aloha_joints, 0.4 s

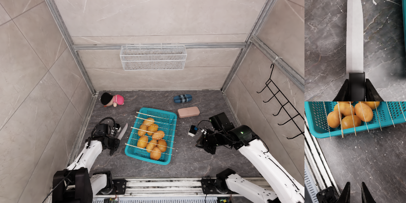R joints 23 54 56 -69 -18 -38, 160 -178 202, 21 44 -88, 90 -43 0, 18. L joints 5 65 28 -33 11 22, 232 289 54, 37 -18 -91, -33 -94 5, 23. Camera -133 54 883, 65 1 -76, 0 -100 -1
[0.094, 1.126, 0.492, -0.574, 0.195, 0.386, 0.25, 0.399, 0.945, 0.978, -1.205, -0.310, -0.667, 0.19]

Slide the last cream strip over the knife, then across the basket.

[0.092, 1.208, 0.416, -0.348, 0.183, 0.391, 0.00, 0.393, 0.934, 0.948, -1.187, -0.326, -0.678, 0.20]
